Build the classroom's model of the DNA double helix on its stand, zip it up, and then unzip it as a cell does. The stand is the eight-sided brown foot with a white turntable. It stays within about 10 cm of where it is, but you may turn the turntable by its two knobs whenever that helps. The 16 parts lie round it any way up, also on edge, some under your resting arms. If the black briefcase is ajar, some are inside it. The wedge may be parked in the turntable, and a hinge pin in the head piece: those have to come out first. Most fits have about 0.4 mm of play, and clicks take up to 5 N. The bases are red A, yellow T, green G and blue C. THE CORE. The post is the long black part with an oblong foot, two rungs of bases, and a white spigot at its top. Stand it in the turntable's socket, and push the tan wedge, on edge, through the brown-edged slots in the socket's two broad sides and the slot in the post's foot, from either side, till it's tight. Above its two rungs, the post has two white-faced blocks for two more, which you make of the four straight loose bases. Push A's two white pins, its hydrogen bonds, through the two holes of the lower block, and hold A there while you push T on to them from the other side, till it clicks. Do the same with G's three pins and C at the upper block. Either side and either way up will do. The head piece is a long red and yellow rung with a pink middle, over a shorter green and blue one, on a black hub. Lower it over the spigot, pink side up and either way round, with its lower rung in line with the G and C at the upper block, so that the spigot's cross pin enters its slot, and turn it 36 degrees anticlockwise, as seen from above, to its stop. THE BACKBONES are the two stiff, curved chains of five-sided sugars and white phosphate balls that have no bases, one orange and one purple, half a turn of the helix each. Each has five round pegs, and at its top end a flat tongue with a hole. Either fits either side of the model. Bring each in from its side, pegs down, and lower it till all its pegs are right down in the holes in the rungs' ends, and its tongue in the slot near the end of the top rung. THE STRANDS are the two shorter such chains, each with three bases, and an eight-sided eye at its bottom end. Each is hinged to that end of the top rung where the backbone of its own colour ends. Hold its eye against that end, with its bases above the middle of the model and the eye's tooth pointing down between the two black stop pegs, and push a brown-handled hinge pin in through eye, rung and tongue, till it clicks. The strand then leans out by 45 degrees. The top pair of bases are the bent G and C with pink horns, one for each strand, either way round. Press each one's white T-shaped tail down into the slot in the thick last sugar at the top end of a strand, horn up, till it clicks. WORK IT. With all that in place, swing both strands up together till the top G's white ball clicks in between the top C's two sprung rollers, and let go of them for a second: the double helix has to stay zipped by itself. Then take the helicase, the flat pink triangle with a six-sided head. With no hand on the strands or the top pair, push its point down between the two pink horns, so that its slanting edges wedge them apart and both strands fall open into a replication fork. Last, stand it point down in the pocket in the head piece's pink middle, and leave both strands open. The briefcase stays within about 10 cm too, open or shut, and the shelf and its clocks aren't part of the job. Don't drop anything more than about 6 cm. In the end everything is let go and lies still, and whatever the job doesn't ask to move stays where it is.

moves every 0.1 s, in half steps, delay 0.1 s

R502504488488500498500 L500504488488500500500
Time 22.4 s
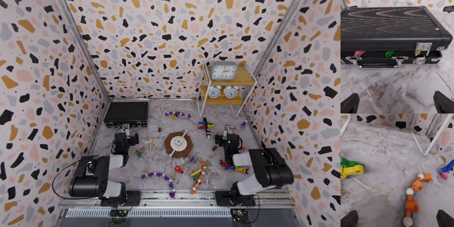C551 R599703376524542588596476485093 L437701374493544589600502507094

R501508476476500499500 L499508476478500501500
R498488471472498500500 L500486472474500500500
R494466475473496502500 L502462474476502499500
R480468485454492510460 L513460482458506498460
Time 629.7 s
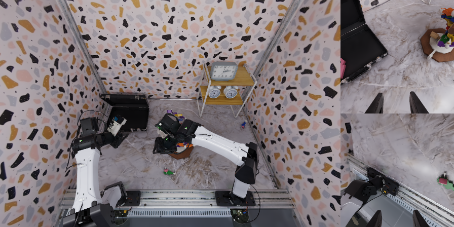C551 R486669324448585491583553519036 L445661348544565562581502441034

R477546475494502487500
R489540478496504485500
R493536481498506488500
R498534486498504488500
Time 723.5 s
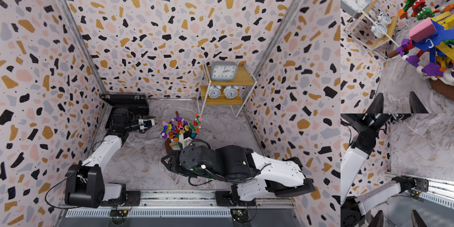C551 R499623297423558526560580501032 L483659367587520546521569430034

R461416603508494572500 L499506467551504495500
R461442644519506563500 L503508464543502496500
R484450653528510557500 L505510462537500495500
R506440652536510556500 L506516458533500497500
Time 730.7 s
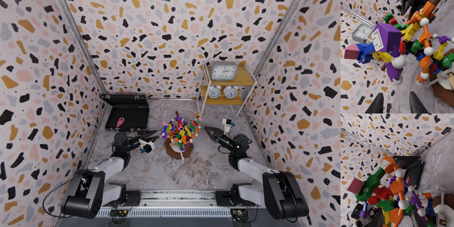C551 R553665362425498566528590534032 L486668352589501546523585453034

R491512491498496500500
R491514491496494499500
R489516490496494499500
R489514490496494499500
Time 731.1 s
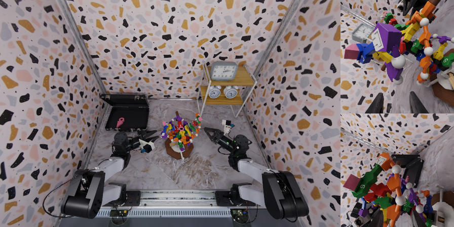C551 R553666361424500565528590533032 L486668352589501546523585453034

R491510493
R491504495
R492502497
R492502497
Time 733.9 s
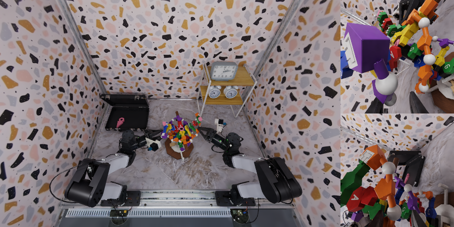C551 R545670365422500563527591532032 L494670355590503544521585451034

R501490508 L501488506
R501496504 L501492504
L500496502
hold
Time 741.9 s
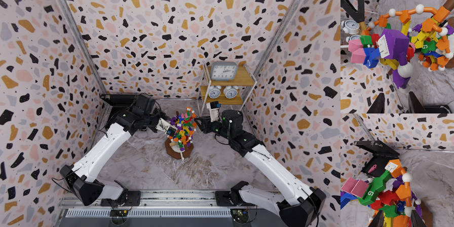C551 R538642361439538570579537549031 L502642356563564543461574446031

R524518487498506498500 L475502490502494502500
R522524491496506497500 L481506491500494502500
R517526494494506497500 L485510494
R514526498494506497500 L486512496
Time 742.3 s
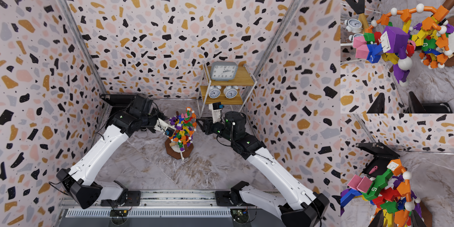C551 R540641359439537571579537549031 L500641355563563545462576447031

R514526500494504497500 L488512496499496504500
R514526498494504497500 L488512496
R514526500494504497500 L488510496
R510520497494504497500 L490506499
R506510499 L492504501
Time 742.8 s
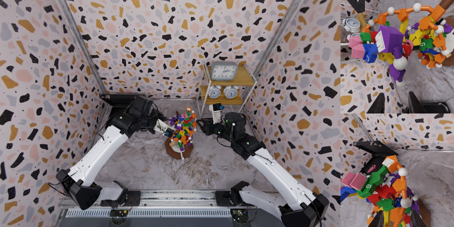C551 R541644359440538571580537547031 L499642354562564545462575446031

R504506499 L494504501
R504506499 L496504499
R504506499
R502506498
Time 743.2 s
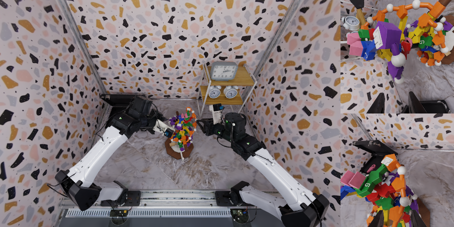C551 R541644359441539571580537547031 L498643355561564546462575446031

R500504498
hold
hold
hold
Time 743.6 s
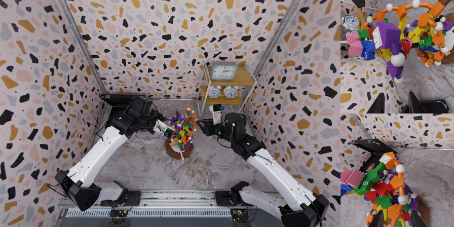C551 R541645359441540571580537546031 L498642355561564546462575446031

hold
R521526493501488480500 L480482469488500502529
R544552486500478460500 L459466435477498503529
R575568485497474449500 L441436461479480489515
R586572478496470447500 L436418497483464475500
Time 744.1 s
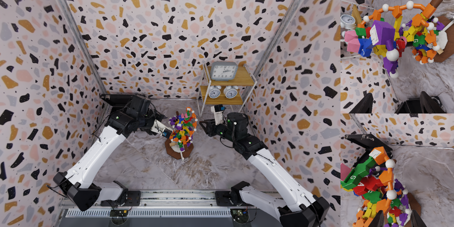C551 R549650360446547569584527547031 L493638351559567545463572441060

R589562468495466453500 L440462564481448467500
R587554460496464457500 L451510616477440462500
R585538454497466465500 L450560638469438463500
R584526450500468474500 L447582646467438463500
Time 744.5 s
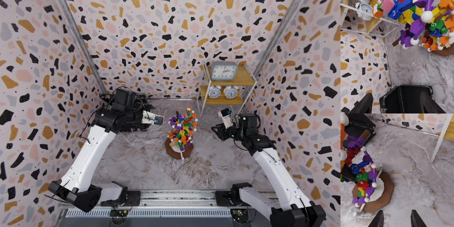C551 R566659358453561564585512551032 L482634361554563556490571430060

R578512453503476482500 L434582634471438461500
R567498457506482489500 L426574623478438458500
R546490462507484493500 L416574609482438459500
R535484469507484495500 L408578604482438457500
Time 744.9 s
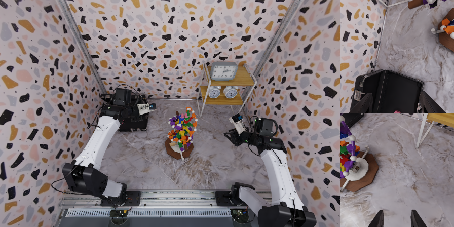C551 R583663352459566562585504552032 L468651380542567561526556421060

R511484477506484499500 L402584593484440457500
R494484485506484501500 L397586586484440457500
R483486491503486505500 L391588571486440458500
R484486496503488505500 L386588564488438458500
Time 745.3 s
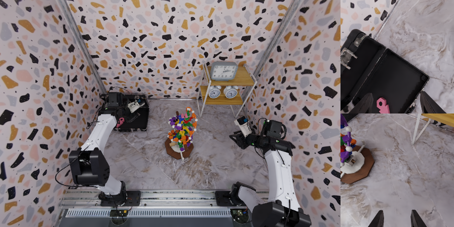C551 R587663350460567563584500554032 L449667392531569566560539430060

R486486496503490505500 L382594546490440458500
R486486498503492505500 L380600535490440460500
R490486499503494505500 L404586524493452467500
R494490499 L428570522496464473500
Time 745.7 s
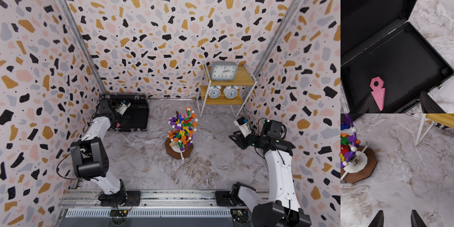C551 R586662349457566562582500557032 L428684396520571568586520453060

R496496499 L446556523499472478500
L450554521499474480500
L458556522498480484500
L468554524500486488500
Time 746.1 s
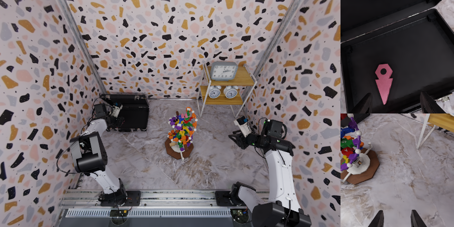C551 R585661349455564562581501558032 L416694397515572568595510470060

L476554525499490490500
L480552523499492490500
L485548522499494492500
L491542521499498494500
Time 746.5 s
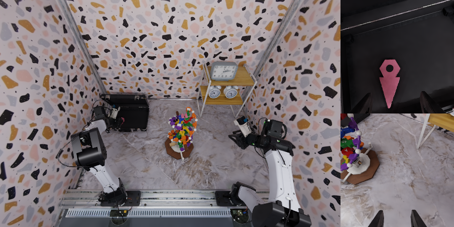C551 R585661349455564562581501558032 L413701399513572568596506474060

L495534521499500494500
L497530524
L497518522
L497506522
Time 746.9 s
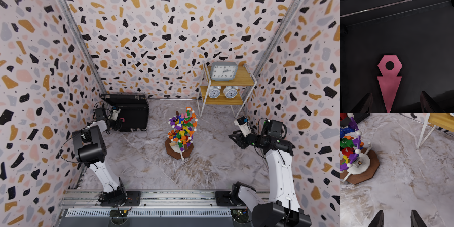C551 R585661349455564562581501558032 L412708400514574565597504475060

L497498520507500497500
L497496520505500497500
L497498518
L498500514
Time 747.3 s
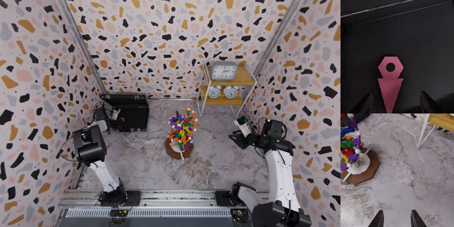C551 R585661349455564562581501558032 L412707401514573567597504475060

L501502508
L502504502
hold
hold
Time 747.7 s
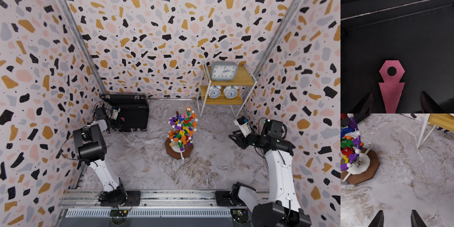C551 R585661349455564562581501558032 L412707402515573567597503475060

hold
L500510516502502500500
L498520528
L499524534504504503500
L503518523
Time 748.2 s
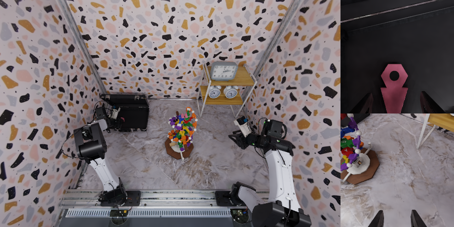C551 R585661349455564562581501558032 L411710405515572567597503475060

L506512517
L504508517502504502500
L503510519
L508514515
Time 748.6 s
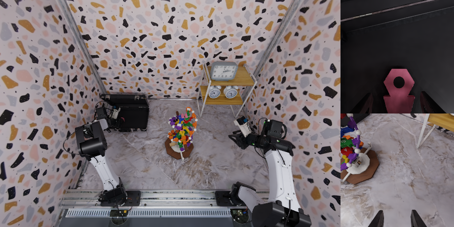C551 R585661349455565562581501558032 L410712407515572568597503475060

L510516512498504500500
L510516512
L512514514
L513512510
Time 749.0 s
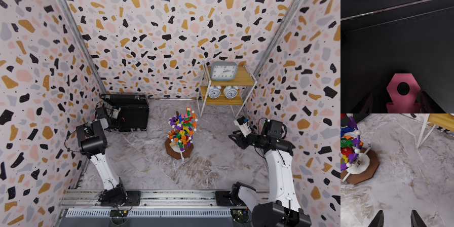C551 R585661349455565562581501558032 L409715410516572567597503475060

L515508506
L516502504
L514500504
L514500502
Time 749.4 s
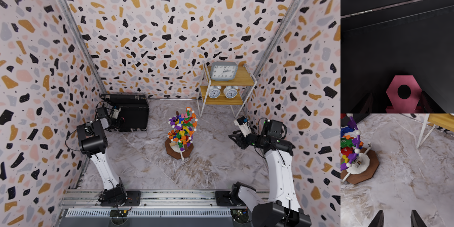C551 R585661349455565562581501558032 L409715410516573567597503475060

L514500502
L512500502
L508500501
hold
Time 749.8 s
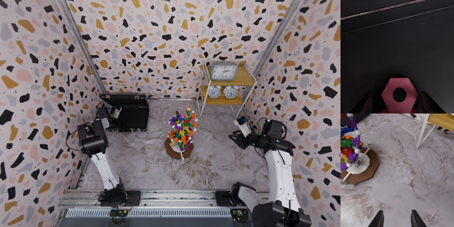C551 R585661349455565562581501558032 L411715410517572567596503473060

hold
hold
L498500500498500500460
L498500500498500500460
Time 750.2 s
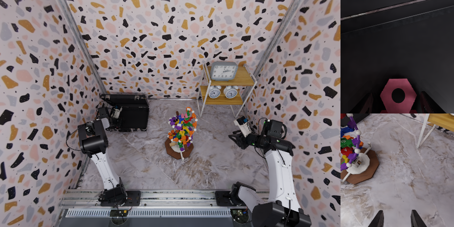C551 R585661349455565562581501558032 L411715410517572567596503473042

L498500500498500502460
L499504496498500500460
L499506496498500500460
L502492486494500499490
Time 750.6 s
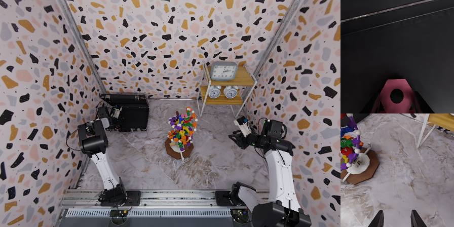C551 R585661349455565562581501558032 L411715411517572567596503473043

L505478477492502499490
L504460472
L503442468500502500490
L500432462
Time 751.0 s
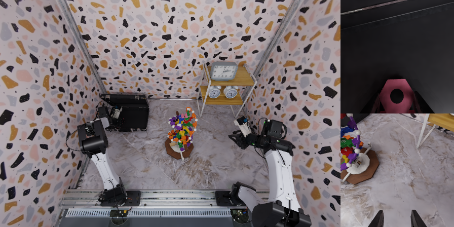C551 R585661349455565562581501558032 L412714408518575563596500472043

L498430457508500503490
L497440451506500503490
L494448447
L494462461
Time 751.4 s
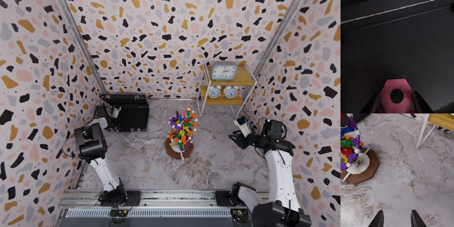C551 R585661349455565562581501558032 L412706403517574565596502472043

L496472473
L500480486
L500486486
L500484488
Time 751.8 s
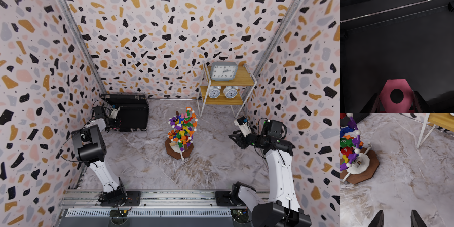C551 R585661349455565562581501558032 L412705401517574565596502473043

L500484488
L499482494
L496484497
L498492500
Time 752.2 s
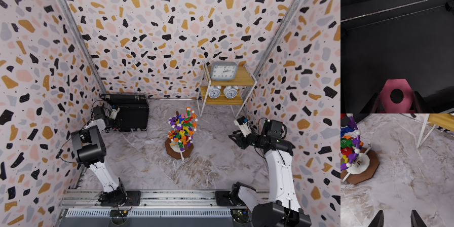C551 R585661349455565562581501558032 L412703399517573566596502472043

hold
hold
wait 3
L507482465492496497490
L515464427485494492490
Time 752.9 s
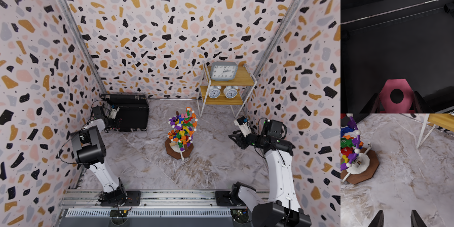C551 R585661349455565562581501558032 L412703399517574565596502472043

L542448407479486491490
L564440406477478489490
L600478424469474488490
L630520440460472486490
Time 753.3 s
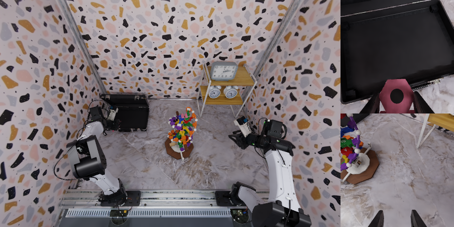C551 R585661349455565562581501558032 L420690386516576563597497478043

L642550440453470489490
L635560431452466495490
L623546415459466504490
L616532412466468509490
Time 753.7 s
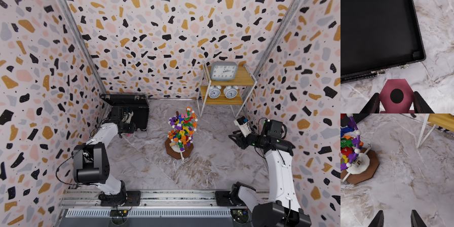C551 R585661349455565562581501558032 L445697378518586548598489483043

L588522420476472513490
L560520432482476514490
L539522439486474514490
L531520442488474516490
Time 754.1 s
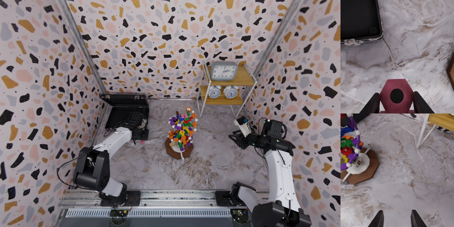C551 R585661349455565562581501558032 L464699365514591538599490488043

L531518438491474517490
L530514434495476520490
L524514433497474520490
L522512434499474522490
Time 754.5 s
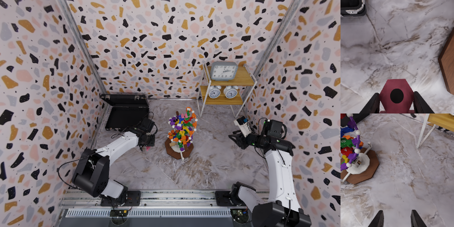C551 R585661349455565562581501558032 L473702354507593535600495494043

L515508436505474523490
L508506432509474523490
L505502434517472521490
L508496443521472519490
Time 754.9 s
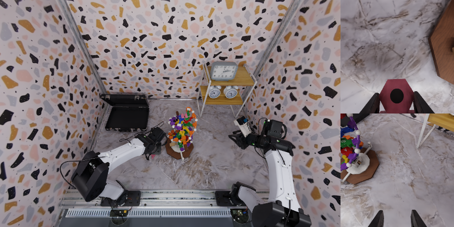C551 R585661349455565562581501558032 L480703344500593536600501498043

L517498450533474513490
L521502454544474506490
L522508449546482507490
L526508449546486505490
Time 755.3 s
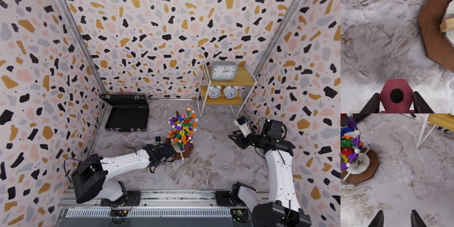C551 R585661349455565562581501558032 L487705330495588548600505501043

L523502469538490501490
L512506486530492502490
L500506498526492502490
L498504498526494504490
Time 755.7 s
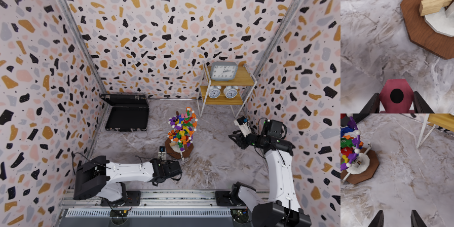C551 R585661349455565562581501558032 L493706324499582558600500501043

L499504494526496504490
L501506492525496506490
L499508492523498505490
L501508492523500505490
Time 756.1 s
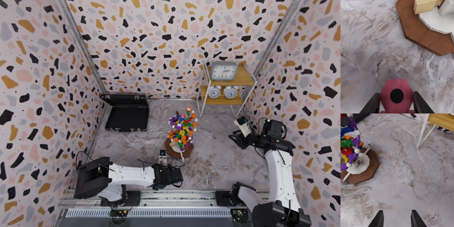C551 R585661349455565562581501558032 L495707321501578562600499500043

L492524497519500509490
L487538504515498510490
L482532510512496512490
L486516512513496510490
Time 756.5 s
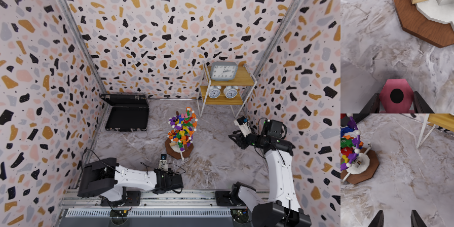C551 R585661349455565562581501558032 L495713318501577564600501498043

L492500513513496506490
L490498513513496506490
L488498510513498508490
L486498510513498510490
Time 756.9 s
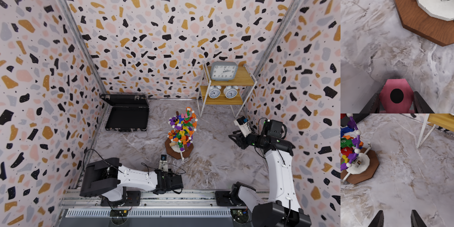C551 R585661349455565562581501558032 L495713318502576564600499498043

L486498510513498510490
L489498506509498507490
L491496505505498505490
L494498501
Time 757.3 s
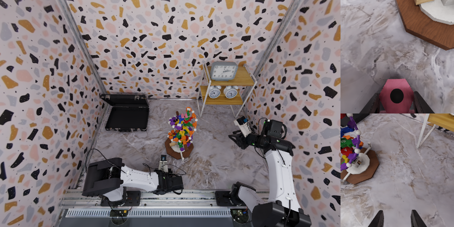C551 R585661349455565562581501558032 L494713320499574568600502499043

L496498501
L498500500
hold
hold
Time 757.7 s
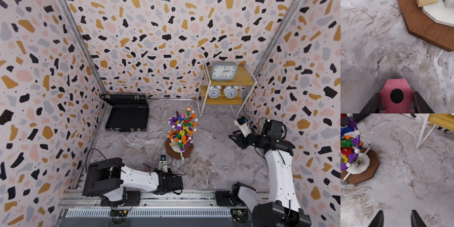C551 R585661349455565562581501558032 L494713320498573568600503500043

hold
L502506498
L502512498
L504516499
L504520499
L506520499
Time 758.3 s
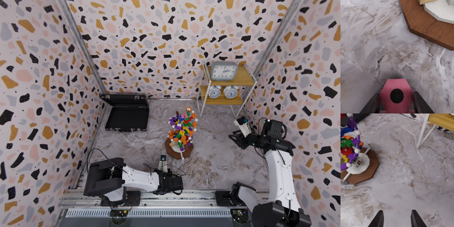C551 R585661349455565562581501558032 L493714320497573568600505500043

L508518499
L508512499
L508508499
L506504499
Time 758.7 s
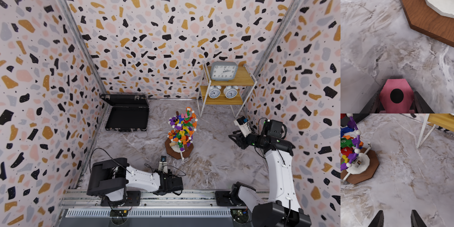C551 R585661349455565562581501558032 L493716320497573568600505500043

L506504499
L504504499
L504504499
L502504498
